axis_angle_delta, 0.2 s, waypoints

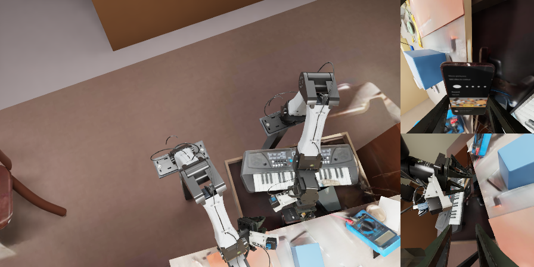R 344 -53 219, -13 86 -49, 82 -18 -55, 43. L 354 98 178, 58 -13 -80, -79 14 -60, 65. Camera 363 -294 1486, -31 12 -94, 37 93 0

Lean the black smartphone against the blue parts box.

right position: 0.4 2.5 0.6; rotation: 0.24 0.85 -0.47 2.9; gripper: 4.2
left position: 1.1 -0.4 4.5; rotation: -0.11 -0.99 -0.10 14.1; gripper: 5.3
